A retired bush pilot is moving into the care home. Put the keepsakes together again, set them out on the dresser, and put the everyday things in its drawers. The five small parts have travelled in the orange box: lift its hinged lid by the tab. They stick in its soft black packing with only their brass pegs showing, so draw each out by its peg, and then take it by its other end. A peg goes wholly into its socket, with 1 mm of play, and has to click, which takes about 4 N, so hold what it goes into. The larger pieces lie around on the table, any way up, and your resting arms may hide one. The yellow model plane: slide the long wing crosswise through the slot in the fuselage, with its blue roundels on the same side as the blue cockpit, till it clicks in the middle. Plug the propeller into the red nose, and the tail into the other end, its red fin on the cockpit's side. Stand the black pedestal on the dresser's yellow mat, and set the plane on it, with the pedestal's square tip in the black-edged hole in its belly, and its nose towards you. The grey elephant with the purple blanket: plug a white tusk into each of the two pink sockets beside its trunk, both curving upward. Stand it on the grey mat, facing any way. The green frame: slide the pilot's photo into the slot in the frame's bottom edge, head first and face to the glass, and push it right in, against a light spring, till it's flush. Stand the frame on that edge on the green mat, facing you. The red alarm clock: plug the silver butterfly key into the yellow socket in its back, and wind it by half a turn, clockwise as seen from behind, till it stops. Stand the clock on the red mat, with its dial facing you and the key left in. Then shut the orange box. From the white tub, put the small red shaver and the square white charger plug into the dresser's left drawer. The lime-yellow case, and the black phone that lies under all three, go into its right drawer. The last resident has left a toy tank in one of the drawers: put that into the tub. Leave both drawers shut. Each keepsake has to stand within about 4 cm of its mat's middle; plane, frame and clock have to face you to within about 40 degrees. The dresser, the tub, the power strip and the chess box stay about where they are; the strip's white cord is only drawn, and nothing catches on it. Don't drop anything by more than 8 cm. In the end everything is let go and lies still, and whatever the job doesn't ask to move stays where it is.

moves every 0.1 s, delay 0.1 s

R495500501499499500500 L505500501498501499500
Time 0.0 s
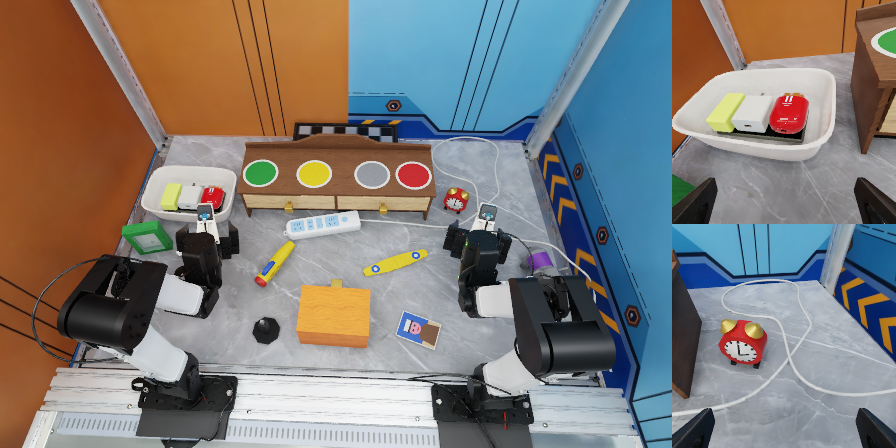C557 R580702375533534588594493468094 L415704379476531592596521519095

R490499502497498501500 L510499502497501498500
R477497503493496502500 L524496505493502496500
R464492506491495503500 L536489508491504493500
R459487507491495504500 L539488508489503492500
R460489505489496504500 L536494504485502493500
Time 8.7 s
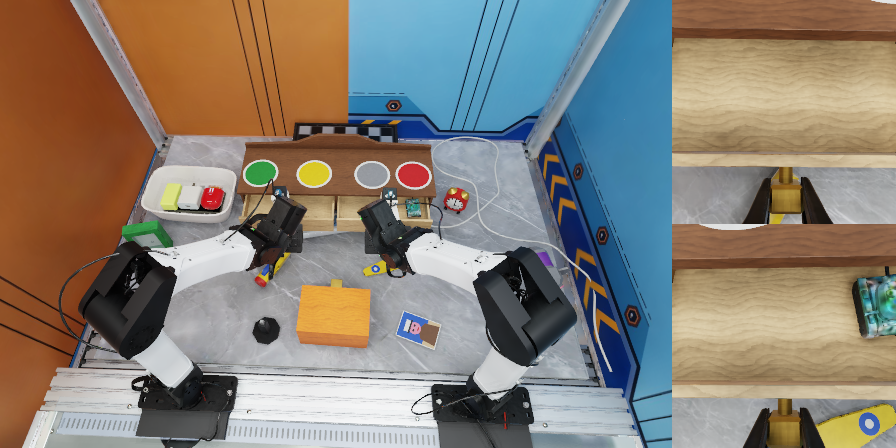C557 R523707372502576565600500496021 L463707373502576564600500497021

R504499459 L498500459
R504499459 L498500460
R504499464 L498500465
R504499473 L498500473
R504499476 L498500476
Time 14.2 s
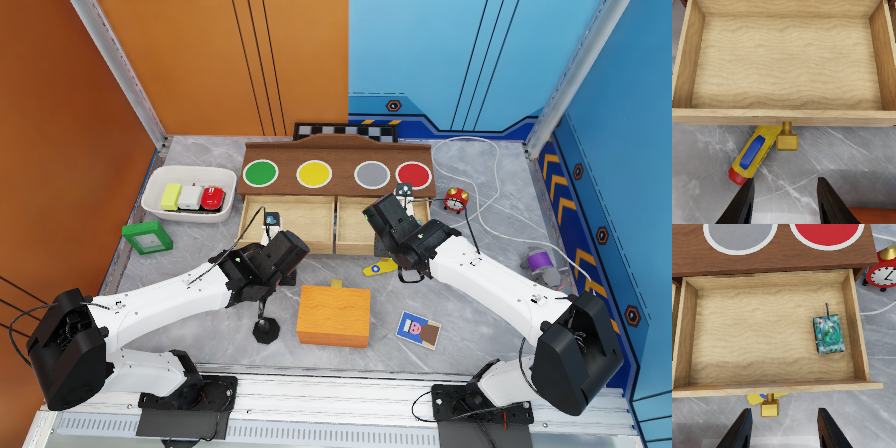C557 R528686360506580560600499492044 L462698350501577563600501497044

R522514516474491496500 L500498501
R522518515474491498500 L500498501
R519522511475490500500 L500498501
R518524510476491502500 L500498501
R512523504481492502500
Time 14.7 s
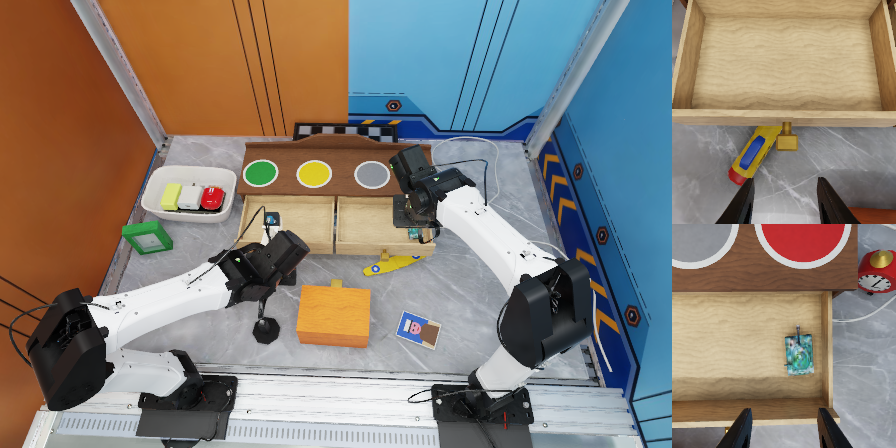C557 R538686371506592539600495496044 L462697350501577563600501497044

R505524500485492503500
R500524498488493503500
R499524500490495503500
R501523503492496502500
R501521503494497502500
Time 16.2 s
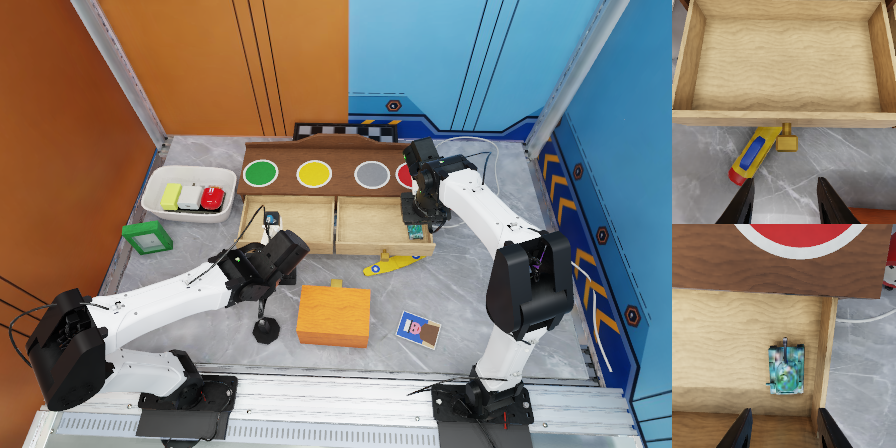C557 R542695375503597526600497502044 L462697351501577564600501497044

R499515499496499502500
R499515498496499502500
R499515498496499502500
R500514497496499502500
R500513497496499501500
R500513497496499501500
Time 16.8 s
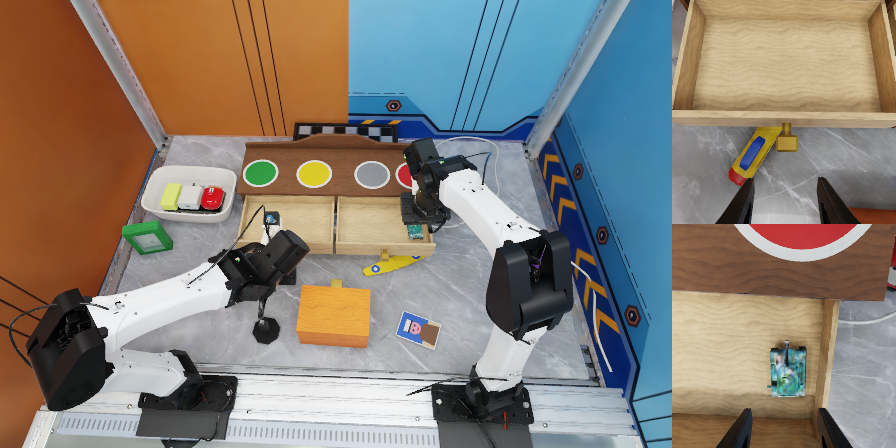C557 R542695375502597526600498502044 L462697351501577564600501497044

R500513497496499501500
R500512497496499501500
R500513497496499501500
R500512497496499501500
R500512497496499501500
R500513497496499501500
R500513497496499501500
R500513497496499501500
R500513497496499501500
R500513497496499501500
R500511497496499500500
R500506498
hold
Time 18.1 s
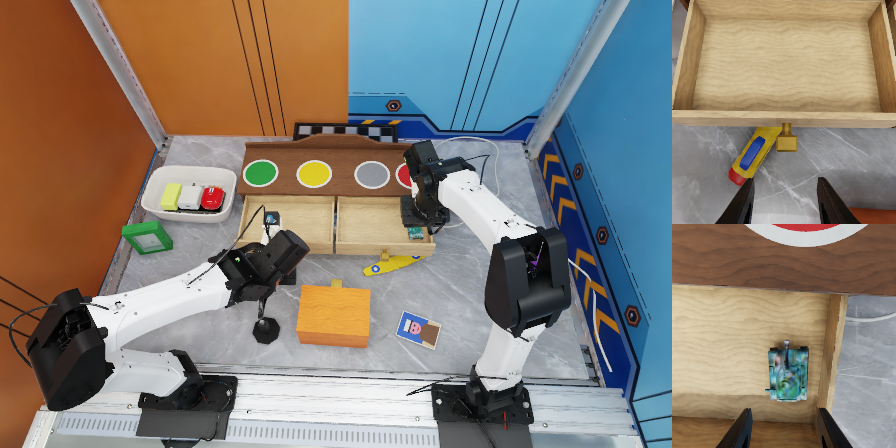C557 R542698375501597523600499503044 L462697351501577564600501497044

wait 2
R500501500
R501503501
R502511502501499500500
R503516504
R503519504
R500515506
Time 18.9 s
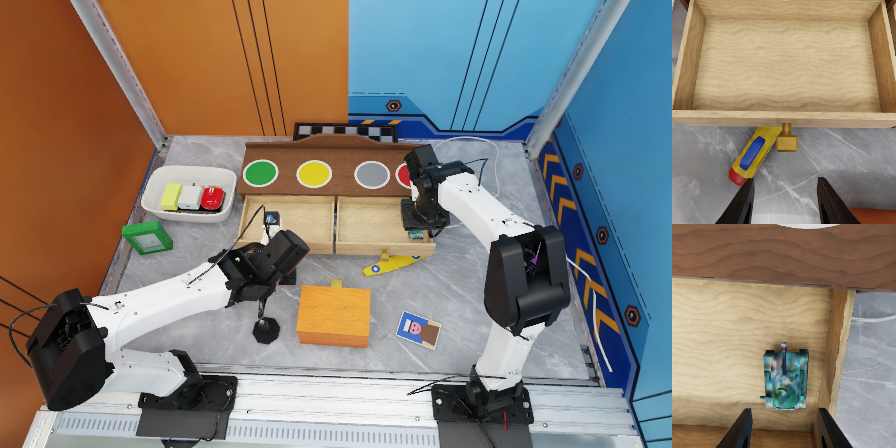C557 R543701375501598522600498503044 L462697351501577564600501497044

R499511507
R498509506
R499509505
R499510504
R500507503
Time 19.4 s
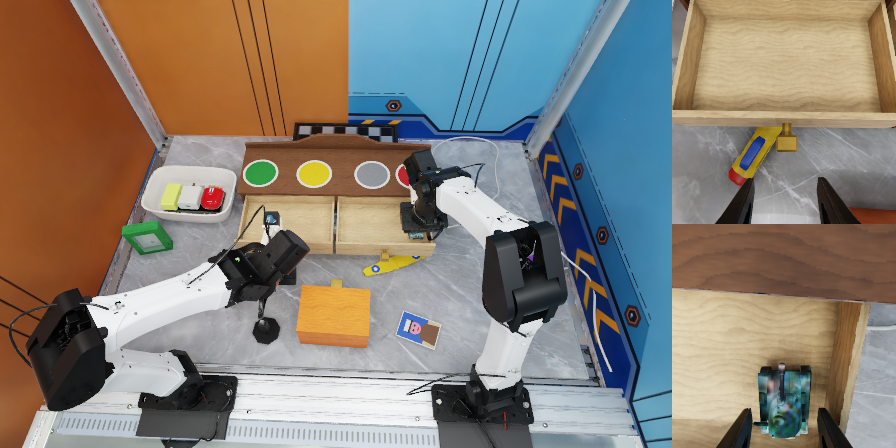C557 R543706376501597523600498504044 L462697351501577564600501497044

R500506503
R500505503
R500505502
R500504501
R500503500
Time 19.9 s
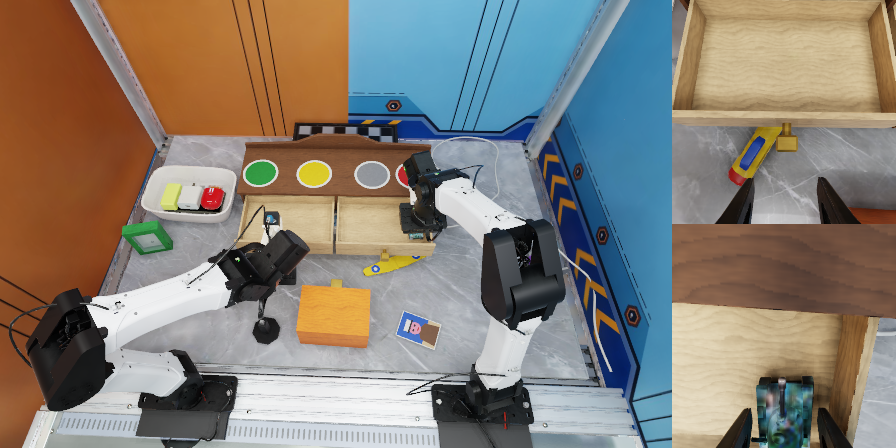C557 R543708377500597523600499504044 L462697351501577564600501497044

R501503500
R501502500
R501503499
R501502499
R501502499
R501502499
R501502499
R501502499
R501502499
R501502499
R501502499
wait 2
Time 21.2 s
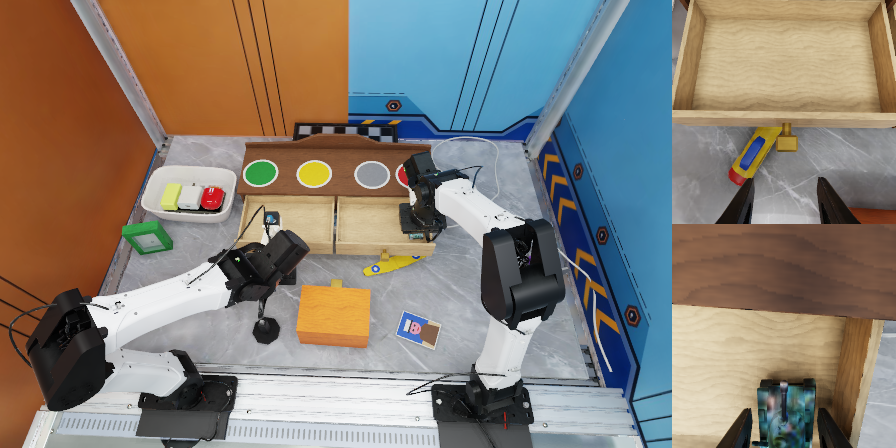C557 R543708377500597524600499504044 L462697351501577564600501497044

hold
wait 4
R501501499500500499460 L496498502500499500500
R501501500500500499460 L492495504500497499500
R500500500500500500468 L481488509501494498500
R501500500500500500468 L471481513502492496500
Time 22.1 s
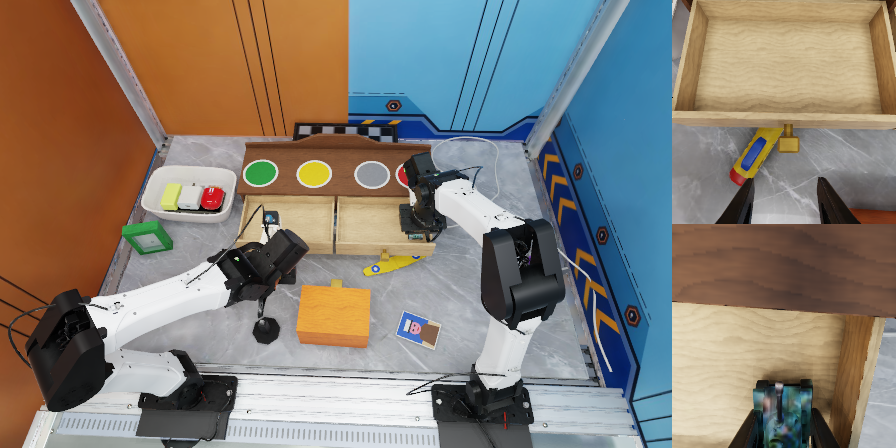C557 R543709377500597524600499504034 L461696351500577564600501499044

R500499500500500500468 L467479514503491496500
R500497500 L467479513502492496500
R500493500 L469481513501493496500
R500491500 L468482513501493496500
R500490500 L478488509500496497500
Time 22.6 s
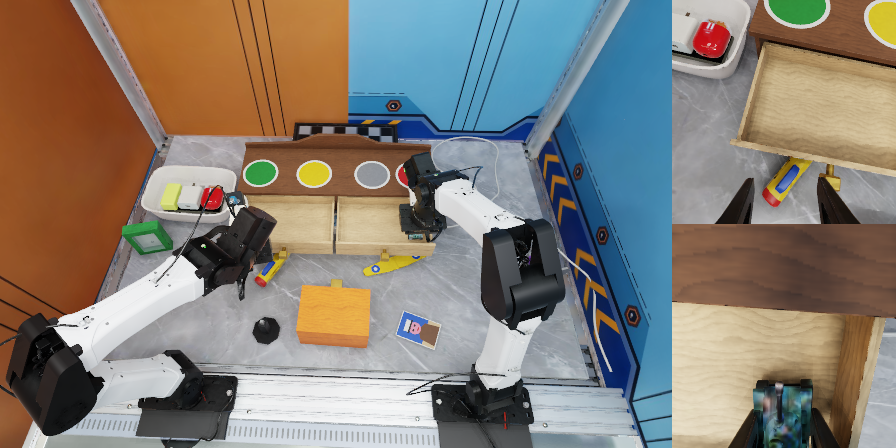C557 R543709377500597524600499504034 L447687359494573568598494516044

R500482501 L479487508501497497500
R500474501 L477486509501497496500
R499467503 L470481512502494495500
R499469505 L478484510502496496500
R497467503 L480484510502497496500
